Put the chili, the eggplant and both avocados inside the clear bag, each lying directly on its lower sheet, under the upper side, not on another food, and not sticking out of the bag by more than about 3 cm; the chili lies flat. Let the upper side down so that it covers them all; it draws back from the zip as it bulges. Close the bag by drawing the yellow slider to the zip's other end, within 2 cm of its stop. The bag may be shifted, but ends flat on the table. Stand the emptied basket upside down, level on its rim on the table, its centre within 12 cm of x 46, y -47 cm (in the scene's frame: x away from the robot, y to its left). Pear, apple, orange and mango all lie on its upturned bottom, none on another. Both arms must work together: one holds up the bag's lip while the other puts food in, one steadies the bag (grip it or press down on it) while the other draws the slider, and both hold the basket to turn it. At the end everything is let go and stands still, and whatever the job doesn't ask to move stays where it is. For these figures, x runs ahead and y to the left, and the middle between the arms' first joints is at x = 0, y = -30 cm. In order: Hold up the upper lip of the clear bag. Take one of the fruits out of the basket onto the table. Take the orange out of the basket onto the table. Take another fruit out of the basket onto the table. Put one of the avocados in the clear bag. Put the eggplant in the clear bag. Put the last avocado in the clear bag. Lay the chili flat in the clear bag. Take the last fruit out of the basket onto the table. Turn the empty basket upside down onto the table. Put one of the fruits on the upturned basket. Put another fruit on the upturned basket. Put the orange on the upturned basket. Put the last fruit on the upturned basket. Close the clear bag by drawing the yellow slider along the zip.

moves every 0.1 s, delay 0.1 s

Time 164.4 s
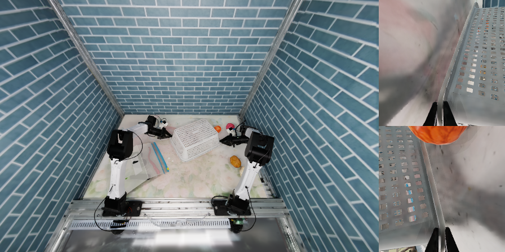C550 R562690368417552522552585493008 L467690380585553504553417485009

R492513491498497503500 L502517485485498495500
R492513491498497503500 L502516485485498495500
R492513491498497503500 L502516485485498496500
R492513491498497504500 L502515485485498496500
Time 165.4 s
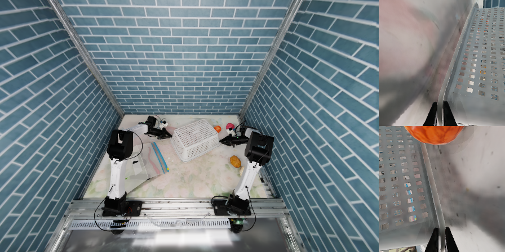C550 R562691368417552522552585493008 L466691380585553504553417485009

R493509492499497503500 L502514486485499495500
R493509491499497503500 L502514486485499495500
R493509492499497503500 L502513486485499495500
R493509492499497503500 L502514486485499495500
R493509492499497503500 L502513486485499495500
R493509492499497503500 L502513486485499495500
R493508492499497503500 L502513486485499495500
R493507492499497502500 L502513487486499495500
R494504493 L503512487486499494500
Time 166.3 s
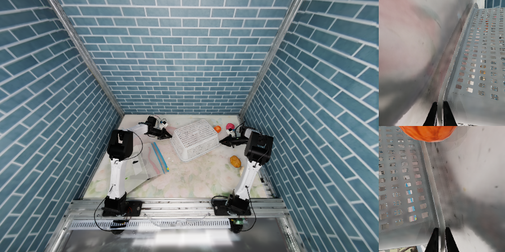C550 R562692367417551521551586492008 L466692379584554504554417486009

R495502494 L503510488487499494500
R496501495 L503507489488499495500
R496501495 L503507489488499495500
R496501495 L503507489488499495500
R496501495500499501514 L503507489488499495514
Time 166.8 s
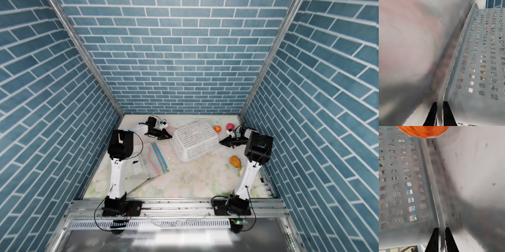C550 R562693367416551521550586492008 L466692379584554503554417487009

R496501495500499501510 L503507489488499495510
R496500497500499501506 L503506489490499495506
R497497500 L504502491493500495500
R497497500 L505499492496501496500
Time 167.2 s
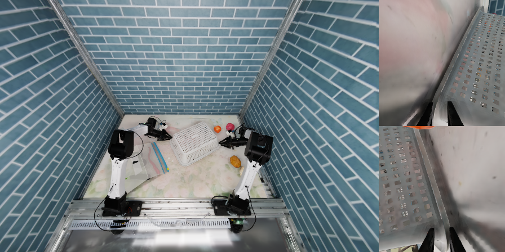C550 R561694365416551520550586492018 L466694378585552501552415496019

R497497500 L505499493498502497500
R497497501 L504500493498502497500
R502497500 L500501494499502498500
R506497499 L495501495499502498500
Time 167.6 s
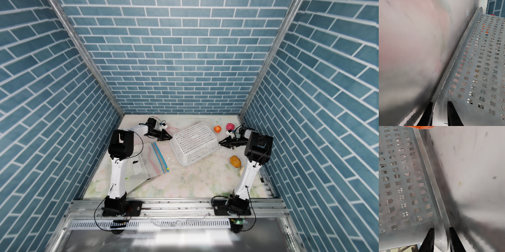C550 R561694365416551520550586492018 L466694378586551501551414497019

R510497499 L491502495
R513498500 L488502497
R514498501 L487502498
R514499500 L488501499
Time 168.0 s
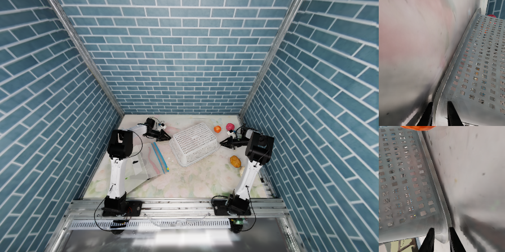C550 R564693365416550520550586492018 L463694378586551500551414499019

R513499499 L488500498501503499500
R513500498 L488500498501503499500
R512482498 L485482498
R511463497 L482463498
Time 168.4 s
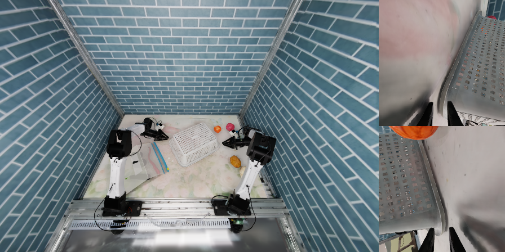C550 R568693365416549521549587493018 L458694379586551500551414499019

R498449488 L487444498
R483442477 L494432495501502499500
R479437477501500493540 L500425491501503499500
R482436485503502487540 L504416489501503498500
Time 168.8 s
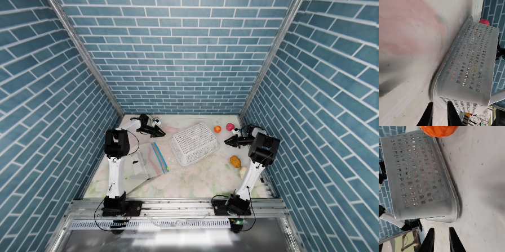C550 R569682362415549521548587492027 L453684381586551500551414500019

R493454484503503482540 L496433478504503504500
R503475477502505479536 L488456462505502510500
R509493476500505482527 L485477458503502513500
R515501473501506480509 L479491459505502517500
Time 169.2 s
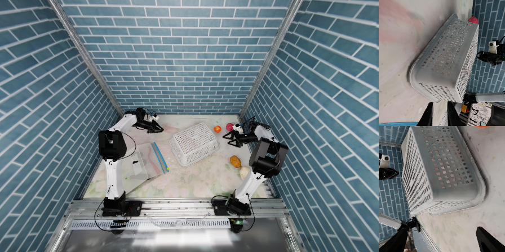C550 R564667355423559524560580495088 L452667376585553500553415498019

R520501471503506478500 L476498464507502520500
R519500472504506480500 L477502466507502519500
R520497472505506478500 L475499468509502521494
R521498470506506477500 L474498468511502522494
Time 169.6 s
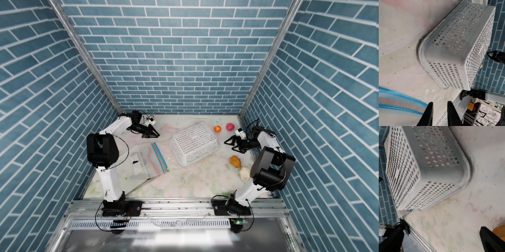C550 R568667344434570528571570493092 L447667364577564499564423498017

R519500473504505479500 L475499470510502520500
R521500472505505478500 L474499469510502521500
R523501471505505477500 L472501468510502522500
R521503472504504479500 L474503470508502521500
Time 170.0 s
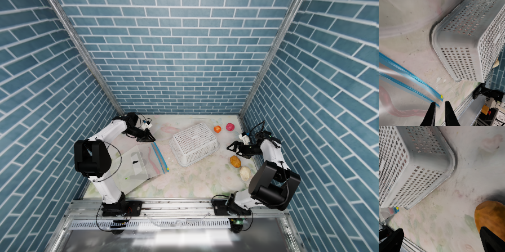C550 R571667334449579533582557491092 L441667354565576503576435494013

R522502471505504478500 L472502469508502522500
R522503470506504477500 L470502468509502523500
R520504472505504479500 L473504470507501521500
R522504471505504478500 L472502468508501522500
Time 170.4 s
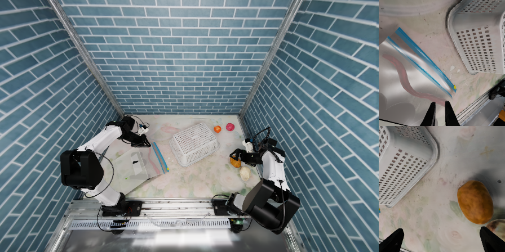C550 R575668323464585538589543488092 L435668344552585506585449491013

R523505470505503477500 L470503468508502523500
R521507473503503479500 L473504469506502521500
R521507472503503478500 L472503468506502522495
R522507473504503478500 L473504469506502522495
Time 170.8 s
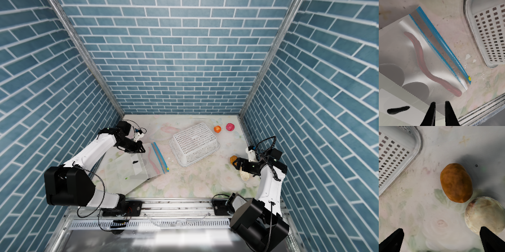C550 R579670312480588543595528485092 L428668334538592511593463490012

R522508472503504479500 L473505468504502521500
R518504483502502483500 L480503478504502517500
R516504490502500486500 L481503482503502515500
R514506493501500488500 L483505482502502514500
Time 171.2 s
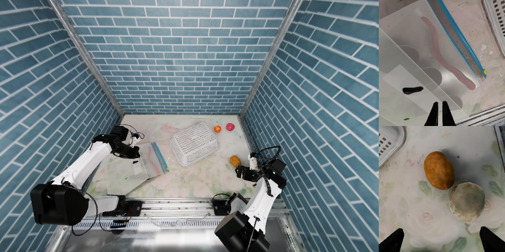C550 R582672304496588546597514482092 L423668327525596515597477489007

R514508493501501489500 L483504481502502514500
R514505496502501489500 L485502483502502513500
R515501498502502489500 L486501485502502512500
R514501499502502490500 L487502485501501511500
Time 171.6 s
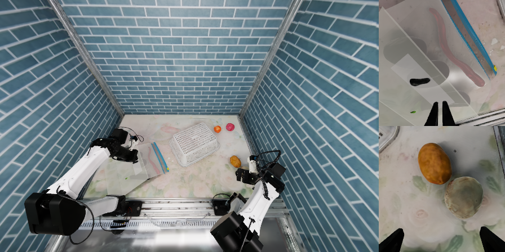C550 R583675301499589546598510483092 L420669323517597517598485489007

R514502498502502490500 L487503485501501510500
R514502498502502490500 L488503486501501510500
R514502498502502490500 L488502487501501510500
R513499500501501491500 L490502489500501509500
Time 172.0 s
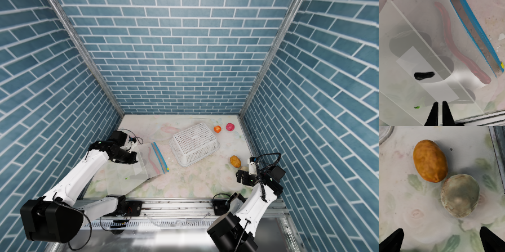C550 R584677300503588547598506482092 L418669320512598518599490488007

R513498501501501492500 L491502492500501507500
R512498502501502493500 L492502493500501506500
R512498502501502494500 L492502494500501506500
R511498502501502494500 L493502494500501506500
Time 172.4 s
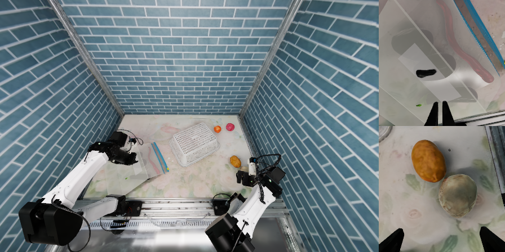C550 R584677300505588548598504482092 L418669319511598518599491488007

R511498502501502494500 L493502494500501506500
R511498502501502494500 L493502494500501506500
R511498502501502494500 L493501494500501506500
R510498502501502494500 L493502494500501505500
R510498502501502494500 L493501494500501505500
R510498502501502495500 L493501494500501505500
R511497502501502494500 L494501494500502505500
R511497502501502494500 L494501495501502505500
R511497502501502494500 L494501495501502505500
R511497502501502494500 L494501495501502505500
R510497502501502494500 L494501495501502505500
R509497502501502495500 L494501495501502505500
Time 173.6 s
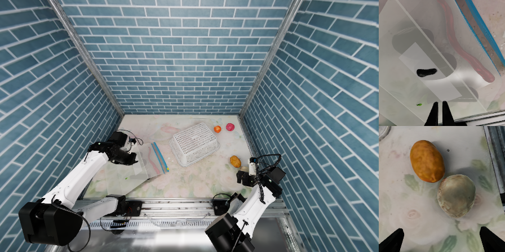C550 R585677300507588548598502482092 L417669318510598518599492488007

R507498501501501497500 L495501496500501505500
R505499501 L496501498500501504500
R504499501 L498501499
R503499502 L499501499
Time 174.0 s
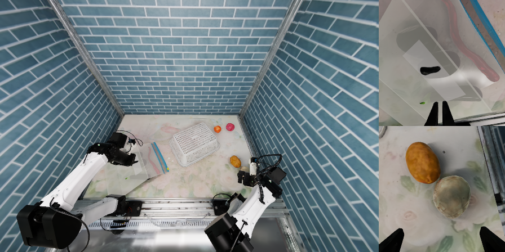C550 R586676300509587548598501481092 L416669318507598519599495488007

R503499502
R503499502
R502499502
R502499501
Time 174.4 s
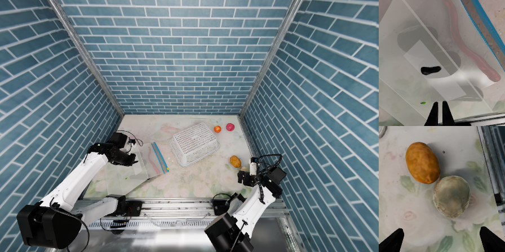C550 R586676300509587548598501481092 L416669318506598519599496487007

R502499501
R502499501
R508506509500497499500
R514513516500493499500
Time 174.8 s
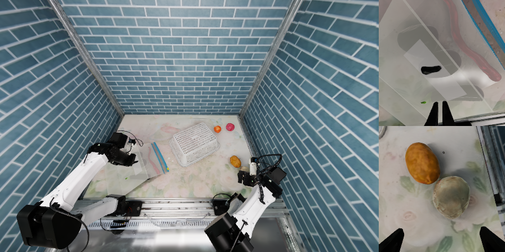C550 R587676300509587548598500481092 L416669318506598518599496487007

R516522522500492499500
R515526525501492498500
R511526527504494496500
R510524527505497494500
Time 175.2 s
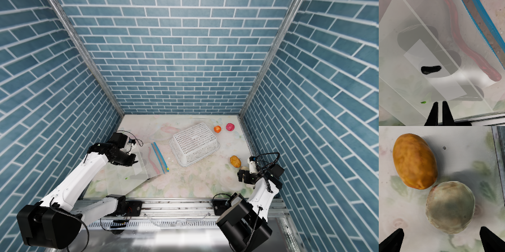C550 R590685304502590544599504488092 L416669318506598518599497487007

R509519523505499495500
R510514520504501495500
R510505514504503496500
R508500510503503497500
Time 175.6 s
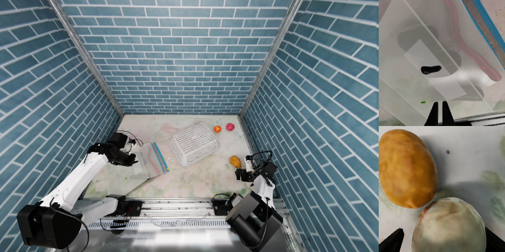C550 R590693310502589546600502492092 L416669318506598518599497487007

R506498506502503498500
R504499503
R502499502501502499460
R501499502500501500460
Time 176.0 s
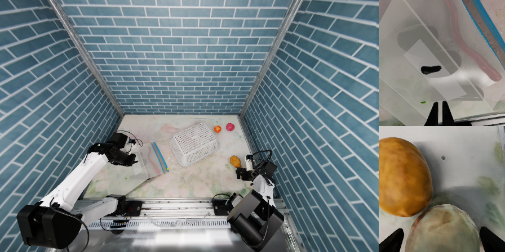C550 R592693311504588548600500491083 L416669318506598518599497487007

R501499502500501500460
R501499501500501500460
R501499502500501500460
R501499502500501500460
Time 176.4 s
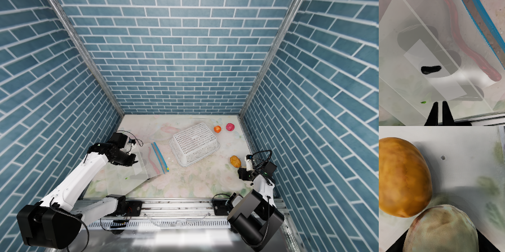C550 R592693311504588548600500491068 L416669318506598518599497487007

R504480494
R507461486
R493444495501498499490
R476436510502494499490
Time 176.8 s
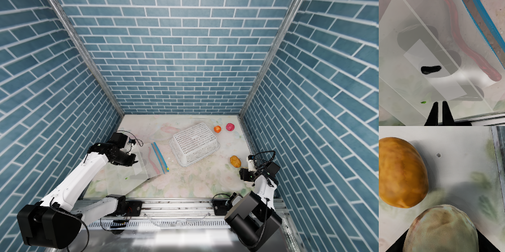C550 R594687309506588547599499488068 L416669318506598518599497487007

R456440520500491502490
R453446518497495505490
R458448516496499505490
R462447516497501503490
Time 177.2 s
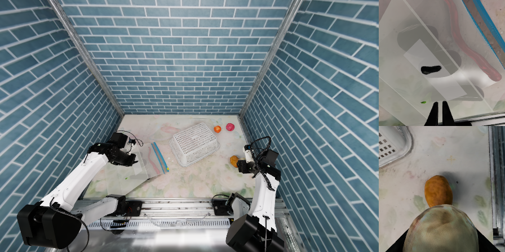C550 R582668317500586551600497504068 L416669318506598518599497487007

R465457516497503502490
R468468516497504502490
R473477515497505501490
R474483517499505501490
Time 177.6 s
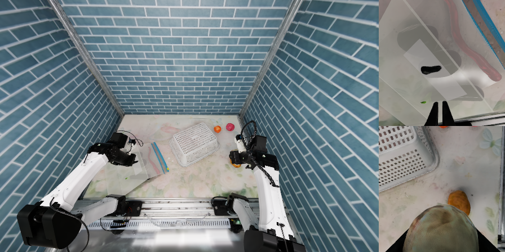C550 R568655323495587548599499512068 L416670318506598518599497487007

R472484522501505500490
R469486525502504500490
R480486521503505500490
R481486524505505500490
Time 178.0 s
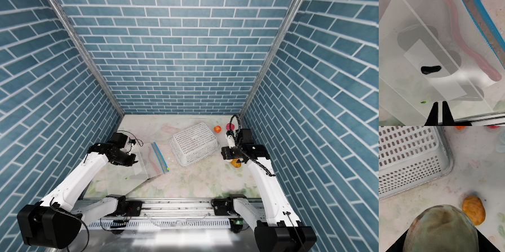C550 R557654328493590543599501516068 L416670318506598518599497487007

R477485527506505500490
R468485532507502500490
R475486528507503500490
R476485529507503500490
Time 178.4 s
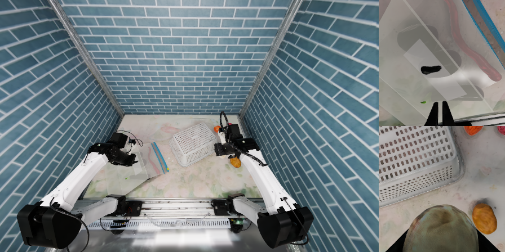C550 R548655333492591542598500518068 L416670318506598518599497487007

R473484530507503501490
R465484535507501501490
R473485529507502501490
R474486528507502501490
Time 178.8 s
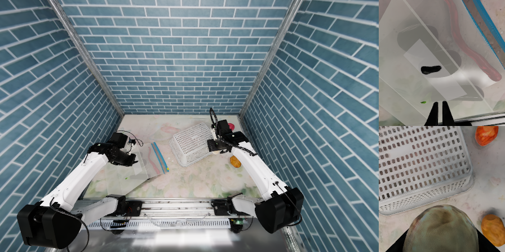C550 R537655340492591541598500521068 L416670318506598518599497487007

R471485529507502502490
R463484534507501502490
R471486529507501502490
R471486528507501502490
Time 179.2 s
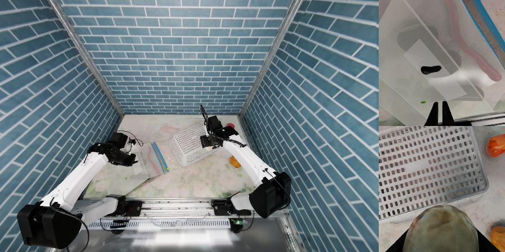C550 R529655346491591541597500523068 L416670318506598518599497487007

R470486528507501502490
R462484532507500502490
R470487526506501501490
R470488526505501501490
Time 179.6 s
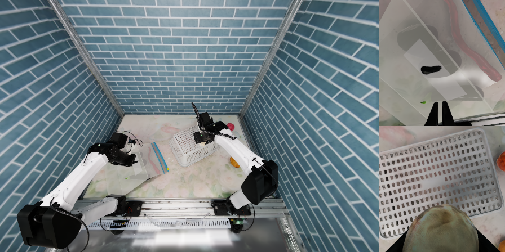C550 R518655354489590542596500527068 L416670318506598518599497487007

R469487527505501501490
R462487530505500502490
R471490522504500501490
R472493520504500501490
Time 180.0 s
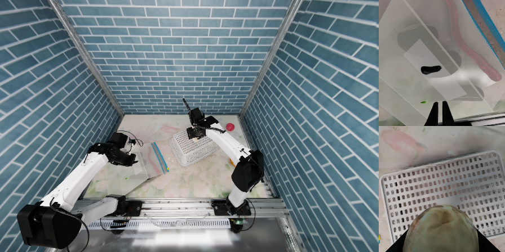C550 R509654361487589543596500529068 L416670318506598518599497487007

R471493521503500500490
R464492526504499501490
R472494520503500501490
R484505511
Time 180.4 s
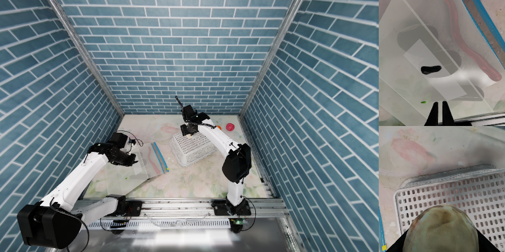C550 R499654367485589543595500533068 L416670318506598518599497487007

R493510506502502500490
R494512506503502501490
R493516506503501501490
R492514507504501501490
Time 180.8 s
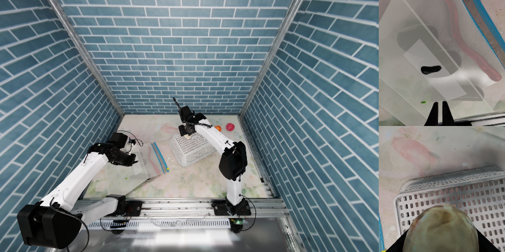C550 R497660368486590542594500533068 L416670318506598518599497487007

R492506508504501501490
R492503508505501501490
R493504507504501501490
R494507505504501501490
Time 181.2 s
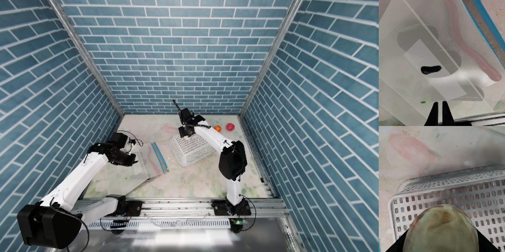C550 R497662369485589543594500533068 L416670318506598518599497487007

R495508504503502501490
R495507505503502501490
R495502506504501501490
R494500506504501501490
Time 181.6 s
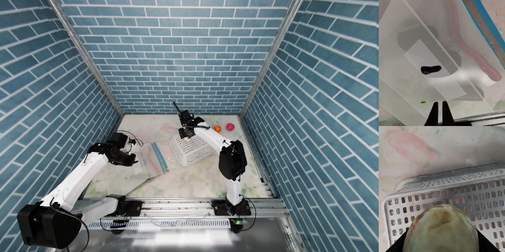C550 R497665368485589542594500533068 L416670318506598518599497487007

R495499505503501501490
R496498504503502501490
R496498504503502501490
R496498504503502501490
R496498504503501501490
R496498504503501500490
R496498503503501500490
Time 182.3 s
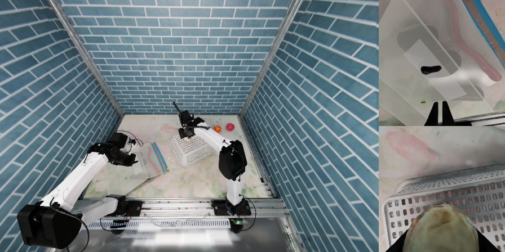C550 R496666369485589543594500533068 L416670318506598518599497487007

R496498503503502500490
R496498503503502501490
R496498503503502500490
R497498504503502500490
R497497504503502500490
R496497504503502501490
R497497504503502501490
R497497504503502500490
R496497504503502500490
R496497503503502500490
R497497504503502500490
R497497504503502501490
R497497503503502501490
R497497504503502501490
R497497504503502501490
R496497504503501501490
R497497504503502501490
R497499504503502501490
R497501504503502501490
R497501504503501501518
R497500503502502500518
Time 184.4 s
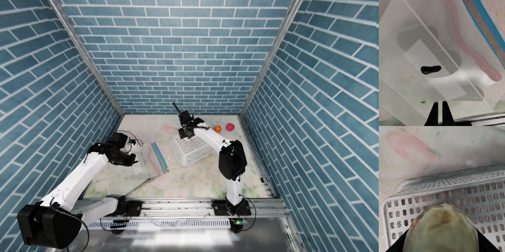C550 R496666369485589543594500533068 L416670318506598518599497487007

R497500502502502500516
R497498503
R497498503
R497498503
R500478497
R504457492
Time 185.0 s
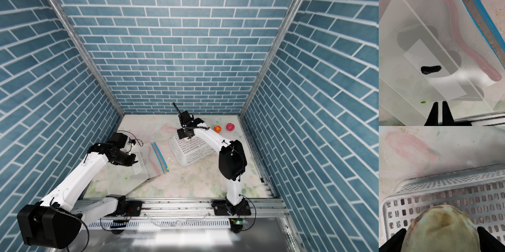C550 R496667369485589543594500533085 L416670318506598518599497487007

R516452486
R527452482504502502500
R535460478503502501500
R540469477503501501500
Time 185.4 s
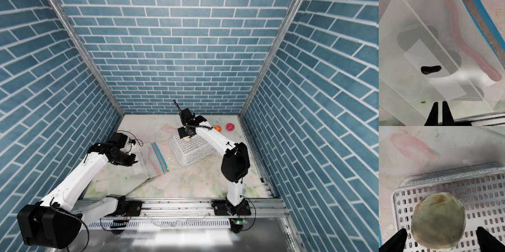C550 R500658365485589543594499533085 L416670318506598518599497487007

R541477479
R541484477
R539484477502499501505
R538483478502498502505
